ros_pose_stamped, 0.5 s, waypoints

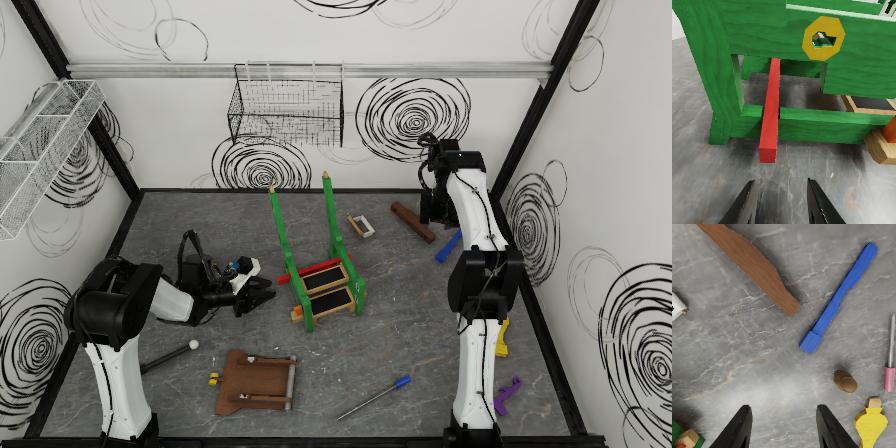R 491 -315 156, 20 -7 -98, -15 -99 3, 44. L 374 108 36, 32 -89 -32, -93 -36 10, 37. Camera -125 -53 897, 64 -1 -77, -1 -100 1
right_pose: {position: {x: 0.4915, y: -0.3145, z: 0.1560}, orientation: {x: 0.992, y: -0.074, z: 0.103, w: 0.025}}
right_gripper: {position: 0.0444}
left_pose: {position: {x: 0.3735, y: 0.1084, z: 0.0357}, orientation: {x: 0.686, y: -0.434, z: 0.459, w: 0.361}}
left_gripper: {position: 0.0369}

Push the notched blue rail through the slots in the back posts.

right_pose: {position: {x: 0.5279, y: -0.3882, z: 0.0634}, orientation: {x: 0.932, y: -0.342, z: 0.116, w: 0.039}}
right_gripper: {position: 0.0437}
left_pose: {position: {x: 0.3853, y: 0.1094, z: 0.0584}, orientation: {x: 0.656, y: -0.450, z: 0.500, w: 0.342}}
left_gripper: {position: 0.0380}
